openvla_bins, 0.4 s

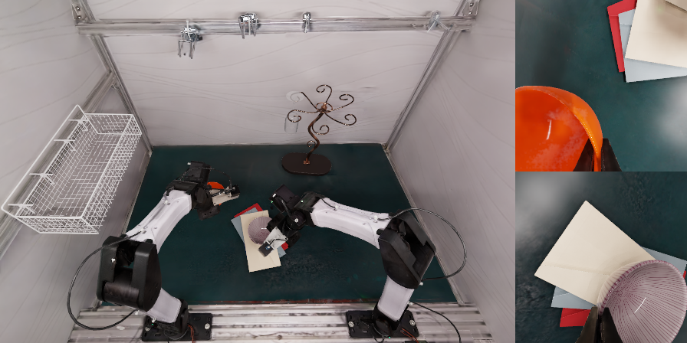R 54 233 856, -39 59 70, -68 -70 21, 3. L -155 121 890, 17 29 94, 33 89 -33, 4. Camera 883, -1 -64 -77

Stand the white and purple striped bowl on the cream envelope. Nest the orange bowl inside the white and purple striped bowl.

127 128 128 129 128 129 118 128 128 128 128 128 128 0
